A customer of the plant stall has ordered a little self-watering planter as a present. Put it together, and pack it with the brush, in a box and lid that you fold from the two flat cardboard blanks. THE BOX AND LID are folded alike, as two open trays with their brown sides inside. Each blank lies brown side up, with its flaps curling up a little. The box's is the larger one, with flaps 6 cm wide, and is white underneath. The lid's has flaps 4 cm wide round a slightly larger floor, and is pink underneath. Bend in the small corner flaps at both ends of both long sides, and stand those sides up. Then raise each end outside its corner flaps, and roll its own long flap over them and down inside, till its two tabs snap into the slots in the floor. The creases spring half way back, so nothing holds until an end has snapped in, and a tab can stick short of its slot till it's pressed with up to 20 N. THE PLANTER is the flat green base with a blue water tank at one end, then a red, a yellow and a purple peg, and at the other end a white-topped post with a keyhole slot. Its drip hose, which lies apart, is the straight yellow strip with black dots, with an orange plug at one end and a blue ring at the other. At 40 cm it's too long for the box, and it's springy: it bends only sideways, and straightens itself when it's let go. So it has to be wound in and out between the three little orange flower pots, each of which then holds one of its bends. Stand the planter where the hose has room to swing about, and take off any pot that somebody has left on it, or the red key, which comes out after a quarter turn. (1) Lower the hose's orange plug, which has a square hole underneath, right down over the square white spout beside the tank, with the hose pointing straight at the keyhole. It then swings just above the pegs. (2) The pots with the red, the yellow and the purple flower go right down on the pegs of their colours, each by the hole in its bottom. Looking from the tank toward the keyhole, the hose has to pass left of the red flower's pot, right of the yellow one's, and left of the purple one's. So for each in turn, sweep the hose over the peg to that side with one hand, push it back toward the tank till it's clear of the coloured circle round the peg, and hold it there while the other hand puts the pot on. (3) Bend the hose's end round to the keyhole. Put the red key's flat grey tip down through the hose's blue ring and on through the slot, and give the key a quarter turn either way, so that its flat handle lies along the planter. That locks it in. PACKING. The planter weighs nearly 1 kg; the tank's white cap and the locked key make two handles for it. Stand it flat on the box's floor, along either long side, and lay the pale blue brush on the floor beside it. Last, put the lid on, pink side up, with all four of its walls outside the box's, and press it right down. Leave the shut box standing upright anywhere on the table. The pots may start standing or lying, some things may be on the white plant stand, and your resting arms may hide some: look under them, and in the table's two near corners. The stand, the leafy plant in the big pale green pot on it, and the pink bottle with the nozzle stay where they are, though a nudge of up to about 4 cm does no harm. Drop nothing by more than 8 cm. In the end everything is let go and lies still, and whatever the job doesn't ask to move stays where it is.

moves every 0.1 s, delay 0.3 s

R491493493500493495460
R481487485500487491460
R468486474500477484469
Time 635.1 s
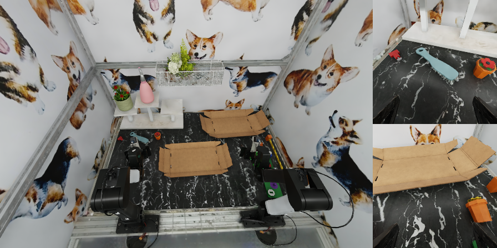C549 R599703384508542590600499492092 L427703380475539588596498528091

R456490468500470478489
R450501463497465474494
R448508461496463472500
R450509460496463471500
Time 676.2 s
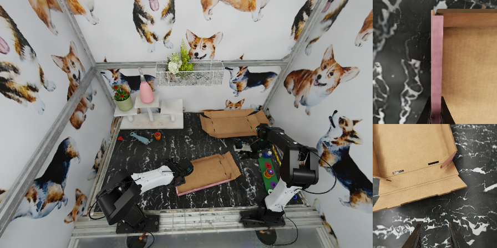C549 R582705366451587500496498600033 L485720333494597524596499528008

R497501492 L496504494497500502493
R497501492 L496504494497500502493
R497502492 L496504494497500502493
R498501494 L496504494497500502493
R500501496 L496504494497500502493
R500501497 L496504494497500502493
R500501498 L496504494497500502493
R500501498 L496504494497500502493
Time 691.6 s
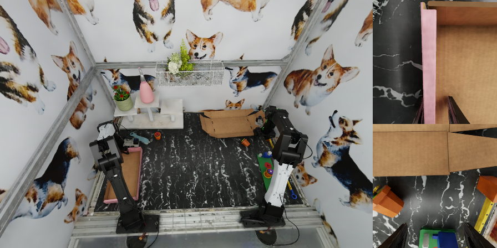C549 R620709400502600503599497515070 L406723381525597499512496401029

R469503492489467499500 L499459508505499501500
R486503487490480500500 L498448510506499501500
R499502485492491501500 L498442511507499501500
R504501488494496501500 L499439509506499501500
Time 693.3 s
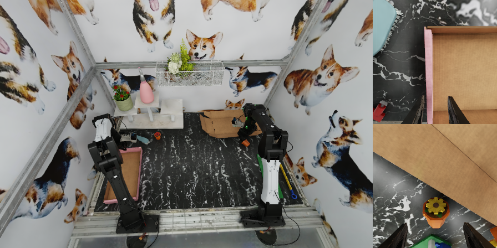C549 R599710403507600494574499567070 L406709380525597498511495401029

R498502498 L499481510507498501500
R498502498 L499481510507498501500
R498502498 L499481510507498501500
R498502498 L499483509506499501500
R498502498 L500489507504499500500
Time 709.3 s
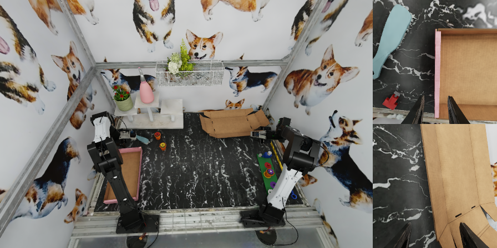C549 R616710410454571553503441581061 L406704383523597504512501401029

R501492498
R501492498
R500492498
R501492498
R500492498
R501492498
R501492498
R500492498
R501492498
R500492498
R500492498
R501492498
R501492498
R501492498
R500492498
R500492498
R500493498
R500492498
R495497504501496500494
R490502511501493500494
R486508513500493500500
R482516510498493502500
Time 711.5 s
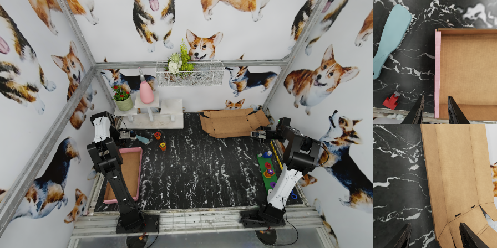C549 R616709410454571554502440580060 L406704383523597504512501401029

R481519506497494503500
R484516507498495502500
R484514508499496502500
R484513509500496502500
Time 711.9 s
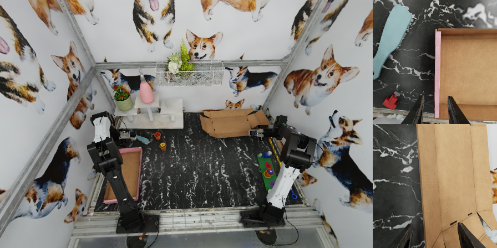C549 R614712415452571552496439579056 L406704383523597504512501401029

R488508507501497501500
R493504504
R497500502
R498499501
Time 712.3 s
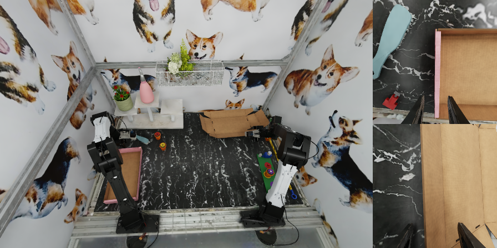C549 R609717417450571549493441580056 L406704383523597504512501401029

R497500500
R497500500
R497500500
R497500499
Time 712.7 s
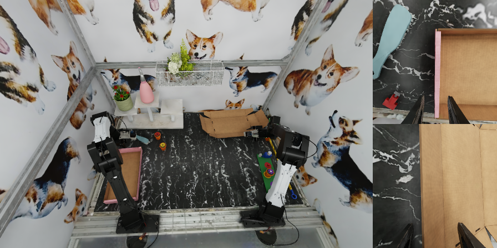C549 R609718418450571549492440579056 L406704383523597504512501401029

R497500499
R497500499
R497500499
R497500499
R497500499
R497500499
R497500499
R498500499
R498500499
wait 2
R499501499499500501460 L515498487500501501540
R499501499499500501460 L529497475500503503540
R499501499499500501464 L544491462501504504540
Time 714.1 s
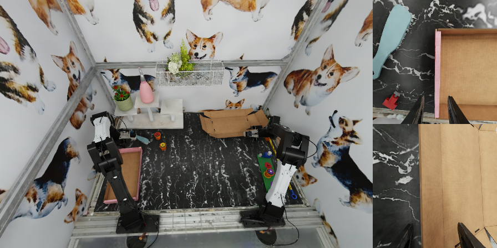C549 R608717418449571549492439579056 L406704383523597504512501401029

R499500500499500501484 L549478465506505508523
R500497500498500501492 L547475466508505509513
R501505490491502500500 L545480465507504509500
R501494493490501499500 L544486463505503509500
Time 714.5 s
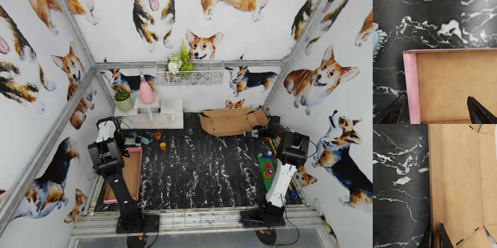C549 R608715420448568551492436577006 L417707372525597497508495400083

R500485496490501499500 L545489461504503509500
R494483491485499498499 L546489460504502509500
R487485484480497497499 L546488460504502508500
R478494473473496496499 L546489459503501508500
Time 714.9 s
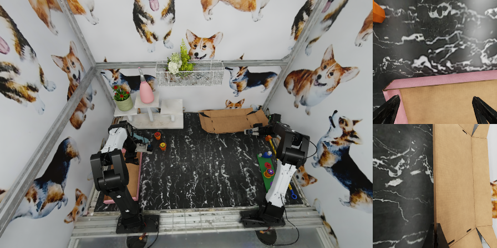C549 R608712420447569549492438578003 L435701359519598498499498400090

R471502464467495496499 L546490458503500507500
R469509455464494495499 L546491456502499507500
R471512451461494494499 L545491455502498507500
R471512443468494494499 L544491454501497508500
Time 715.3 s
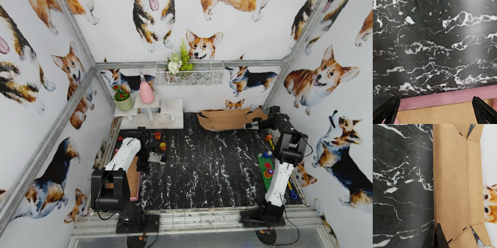C549 R603704421447575539488448585003 L454698346513599499490500400090

R470509438475494495499 L543492453501497508500
R468506434481494495499 L542493453501496508500
R468493441488494495499 L541493454501495508500
R468484449495495496499 L523493472502493506500
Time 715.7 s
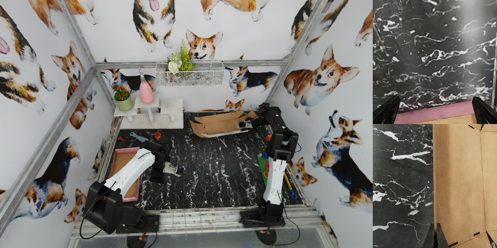C549 R592706412448585514480472594003 L474696332508600499481501402090

R469484455498495497499 L508493491503491503500
R470488456500495497499 L497495505503490502500
R470491458501495497499 L496495506503494501500
R471492456501496498499 L497495506503496501500
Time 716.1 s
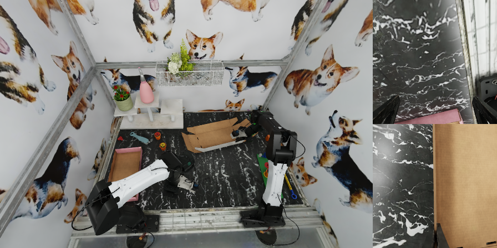C549 R580708393450587497471487595003 L488695317502600497477498403090

R473492456502498498499 L497495506503497501500
R476492455502501498499 L498495506503497501500
R478493454502504498499 L498495506504498500500
R480493454501505499499 L498495506504498500500
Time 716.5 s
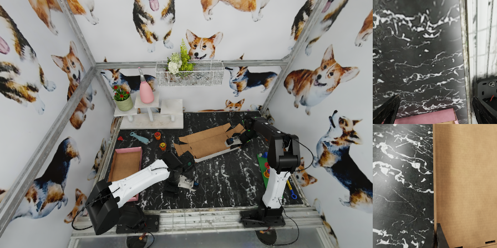C549 R569707379451587492464488593003 L488695317501600497482497402090

R481494454501506499499 L498495506504498500500
R481495454501507499499 L498495506504499500500
R480496453501507499499 L498495505504499500500
R480496454501508499499 L498495505503499500500
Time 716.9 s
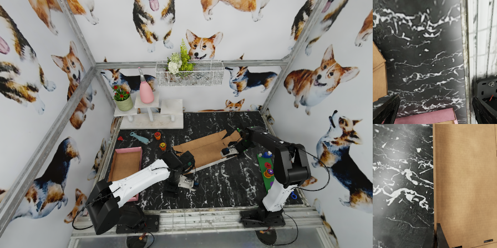C549 R561706362452587493464488592003 L488695317500600497483497402090

R481497455501508499499 L498495505503499500500
R481498456500509498499 L498495505503499500500
R482498456500509498499 L498495505503499500500
R485503465497509498499 L498495505503499500500
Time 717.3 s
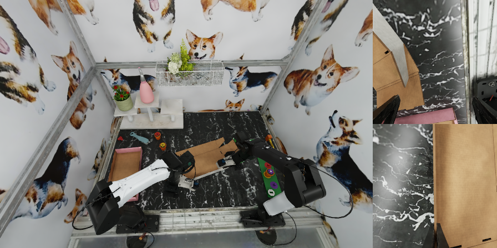C549 R553705346451587494465487593003 L488695317500600497483497402090

R489507474494509497499 L499495505503499500500
R496511490492509496499 L499496504
R500513497491507496499 L499497502
R504511500493506496499 L499498501
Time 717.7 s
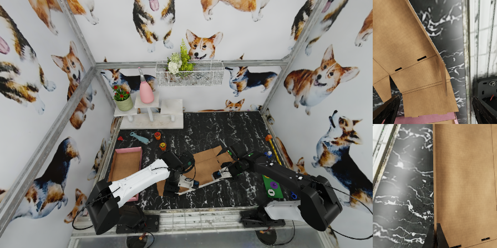C549 R546705331452588494467488594003 L487694317500600498483498401090

R504505500496504497499 L499498501
R504504501499503499499 L500498501
R504508502500503499499 L500498501
R508514501500503495499 L500498501
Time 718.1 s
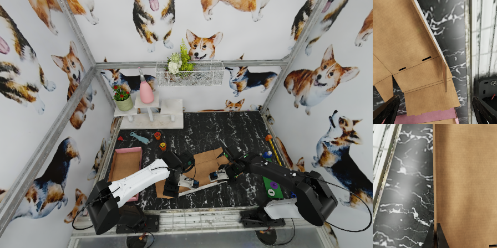C549 R544708329454588489471496596003 L487694318499600499483499401090

R512518499500503491499 L500498501
R518520498500504487499 L500498501
R522522498500504483499
R521518497500504485499
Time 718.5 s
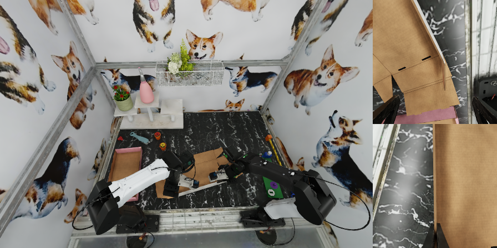C549 R544710329454588489471497596003 L487694318499600499483499401090

R521517498501503485499
R522515498501503486499
R522515498501503487499
R522515498501503487499
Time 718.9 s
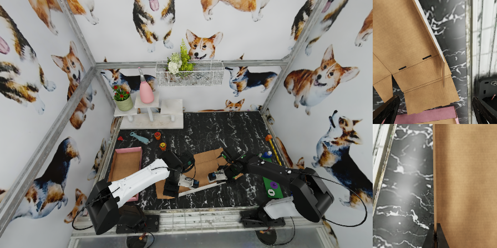C549 R544712329456589488472499596003 L487694318499600499483499401090

R522515498501502487499
R522515498501502487499
R522515498501503487499
R522515498501502487499 L499512499
R522515498501502487499 L498523498
R522515498501502487499 L497535497
R522515498501503487499 L497540497
R522515498501502487499 L500540500
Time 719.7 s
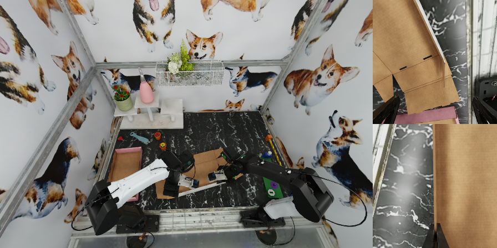C549 R544712329457589488472499596003 L487694318500600500484500401090

R522515498501502487499 L502540501
R522515498501502487499 L502538506
R522515498501503487499 L501536510
R522515498501503487499 L500526519
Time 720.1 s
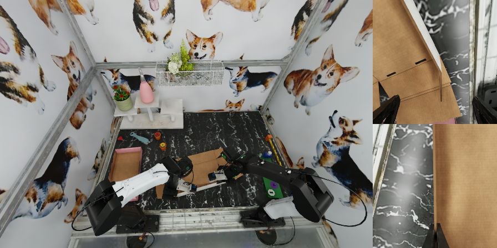C549 R544712329457589488472499596003 L485705316499600499484499401090

R522515498501502487499 L498517525
R522515498501502487499 L497510528
R522515498501503487499 L497506529501504499500
R522515498501502487499 L502504530501505499500
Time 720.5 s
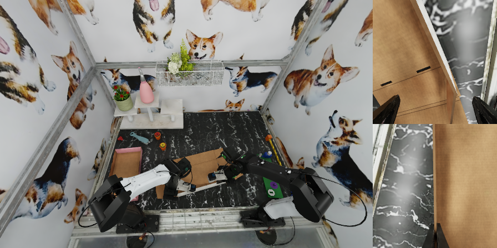C549 R544712329457589488472499596003 L484713320500600499487499401090

R522515498501503487499 L504504528500505499500
R522515498501502487499 L510503526500505500500
R522515498501502487499 L515502524500504500500
R522515498501502487499 L511488517499504496500
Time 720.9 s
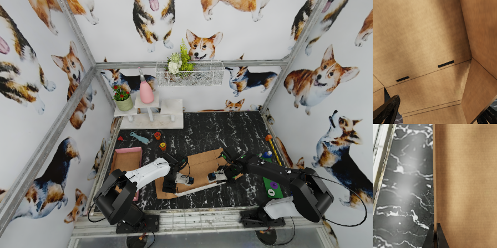C549 R544712329457589489473499596003 L483714329500600500488500401090

R522515498501502487499 L504476511498503493500
R522515498501502487499 L496466505497503490500
R522515498501502487499 L495460499496503488500
R522515498501502487499 L483468500495505486500
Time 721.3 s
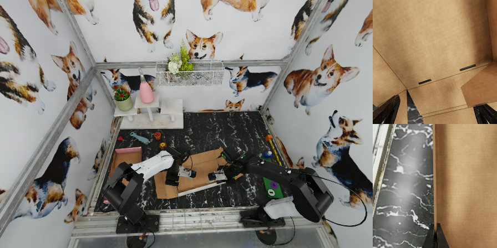C549 R544712329457589489473499596003 L486711337502600501487502401090

R522515498501502487499 L471480502495505485500
R522515498501502487499 L460494505494506484500
R522515498501502487499 L460500506496508483500
R522515498501502487499 L462504505496510482500
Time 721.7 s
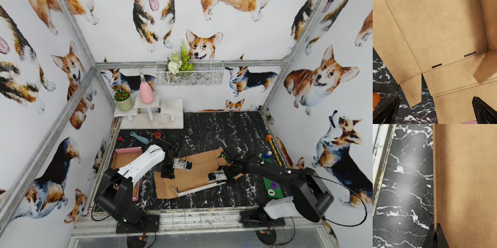C549 R544712329457589489473499596003 L481699342513599503489504401090

R522515498501502487499 L464505505497511481500
R522515498501502487499 L466506505497511481500
R522515498501502487499 L467505509498511480500
R522515498501502487499 L483502506499511484500
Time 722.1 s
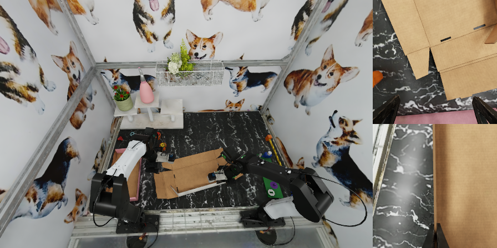C549 R544712329457589489473499596003 L463697347526596503493505400090

R522515498501502487499 L499500501500510488500
R522515498501502487499 L512500494499509491500
R522515498501502487499 L513500493498507493500
R522515498501502487499 L511501495498505494500
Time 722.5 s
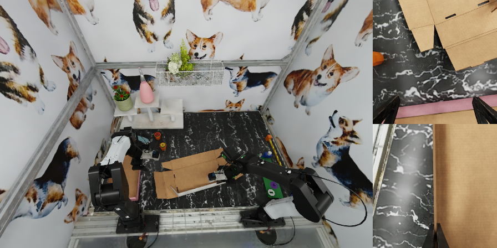C549 R544712329457589489473499596003 L449698351538593502492506401090

R522515498501502487499 L511502495498504495500
R522515498501502487499 L510502496498503495500
R522515498501502487499 L510502496498503495500
R522515498501502487499 L510502496498503495500
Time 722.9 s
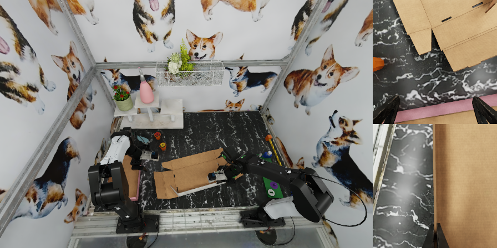C549 R544712329457589489473499596003 L449698351540592501487507401090

R522515498501502487499 L510502496498503495500
R522515498501502487499 L509502496498503495500
R522515498501502487499 L509502496498502495500
R522515498501502487499 L508502496497502496500
R522515498501502487499 L507503496497502497500
R522515498501502487499 L507503496497502497500
R522515498501502487499 L506503497497501497500
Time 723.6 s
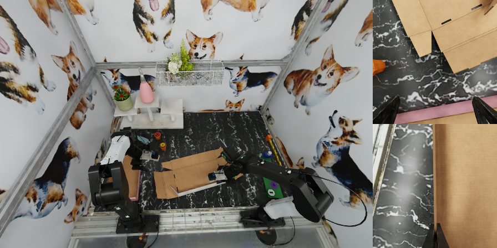C549 R544712329457589489473499596003 L450697351541591501486507401090

R522515498501502487499 L506503497497501497500
R522515498501502487499 L506503497497501497500
R522515498501502487499 L506503497497501497500
R522515498501502487499 L506503497498501497500
R522515498501502487499 L505503497498501497500
R522515498501502487499 L505503497498501497500
R522515498501502487499 L504503497498501498500
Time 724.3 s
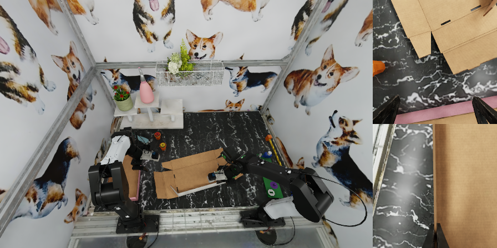C549 R544712329457589489473499596003 L450697350542591501486507401090

R522515498501502487499 L504503497498501498500
R522515498501502487499 L503503497498501498500
R522515498501502487499 L503516497497501496500
R522515498501502487499 L503530497497501495500
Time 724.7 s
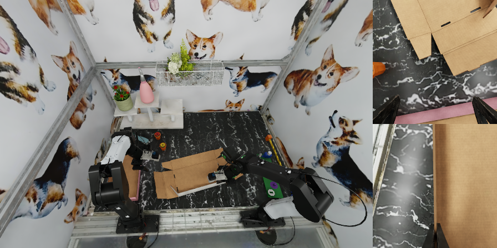C549 R544712329457589489473499596003 L451697350542591500486507401090

R522515498501502487499 L503542497497502493500
R522515498501502487499 L502547498498501493500
R522515498501502487499 L501545502500501493500
R522515498501502487499 L501544504502501493500
R522515498501502487499 L510536506502502493500
